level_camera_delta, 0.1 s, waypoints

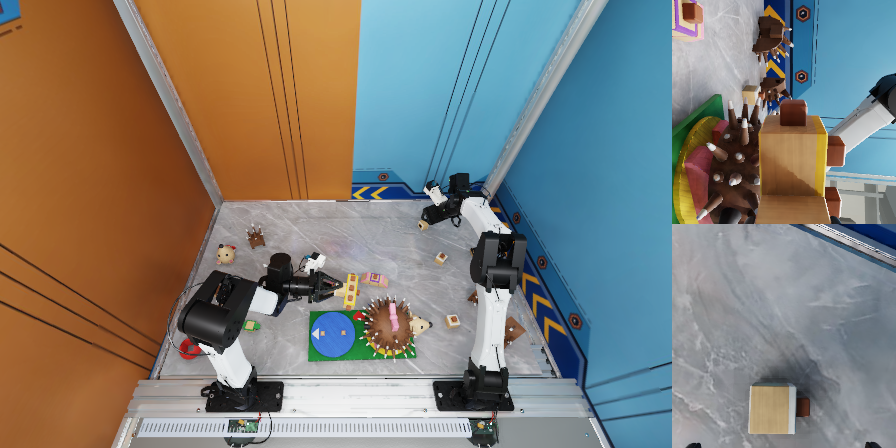R 364 792 716, -19 83 52, 91 -6 42, 71. L 3 751 386, 99 11 1, 11 -99 0, 31. Camera 884, 0 76 65, 100 1 0

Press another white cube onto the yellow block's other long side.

R503524488491501502501 L499500500500501500469
